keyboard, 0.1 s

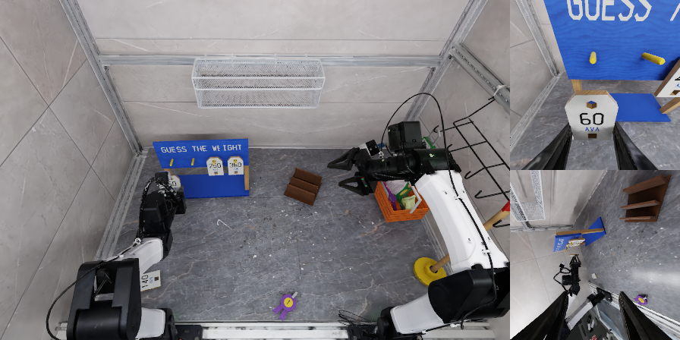R 232 577 469, -71 61 36, 53 80 -29, 64. L -267 735 527, -5 32 95, 100 -1 5, 51. Camera 891, 1 77 64, 100 -1 0

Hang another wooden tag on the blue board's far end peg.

L> x42
